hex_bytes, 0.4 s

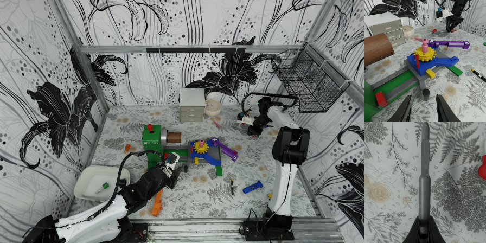R 391 822 605, -18 98 12, 53 0 85, 13. L -20 715 346, 59 37 72, 77 0 -63, 31. Camera 884, 0 77 64, 100 0 0

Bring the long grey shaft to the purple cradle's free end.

70147945E4F073976CFFF800800800800800800AEB
